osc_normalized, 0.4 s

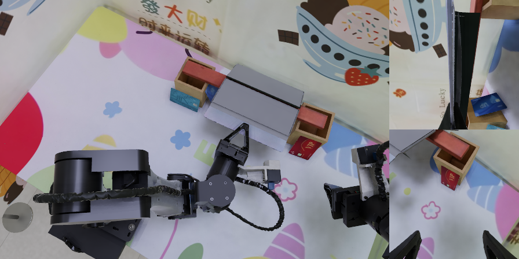R 273 -237 173, 47 32 -82, 58 -81 1, 77. L 302 -2 147, 100 -1 -5, -5 -3 -100, 3. Camera 55 1 811, 28 14 -95, 44 -90 0

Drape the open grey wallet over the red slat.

[0.000, 0.000, 0.000, 0.000, 0.000, 0.000, -0.64, 0.000, 0.005, -0.004, 0.001, -0.002, -0.002, 1.00]
